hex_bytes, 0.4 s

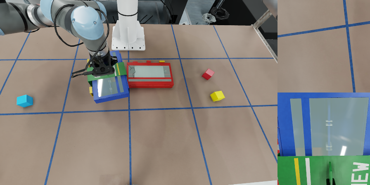R -146 515 375, -5 98 21, -97 0 -24, 4. L 847 481 383, 18 98 9, -98 17 10, 88. Camera 704, 4 91 42, 100 -5 0

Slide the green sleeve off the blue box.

7B88E27AE8497D6953FF7800800800800800800000
